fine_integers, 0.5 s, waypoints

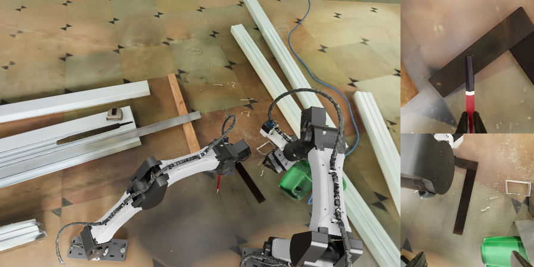R 277 -276 255, 30 30 -91, 70 -71 -1, 80. L 325 -119 44, 32 -2 -95, -9 -100 -1, 6. Camera -113 -47 949, 55 2 -83, 6 -100 2
27699,-27632,25453,-26930,-11021,-5934,7967,32533,-11899,4417,30875,-1412,5106,590

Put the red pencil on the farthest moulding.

27696,-27631,25457,-26929,-11018,-5918,8021,41923,6420,10095,29633,8124,6021,0
